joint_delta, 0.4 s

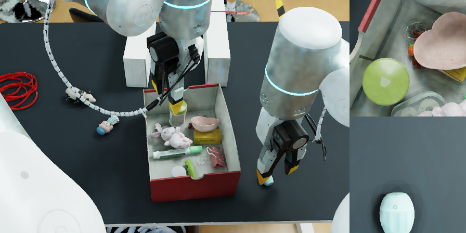R joints -125 59 -28 118 -79 52 117, 550 -195 54, 0 0 -100, 38 -93 0, 59. L joints 133 45 -3 105 63 35 -81, 698 51 140, 1 0 -100, -84 -54 -1, 61. Camera 91 41 843, 62 -1 -78, 0 -100 1

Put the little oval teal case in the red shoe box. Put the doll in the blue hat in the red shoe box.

R500500500500500500500499 L456606623533490537499499
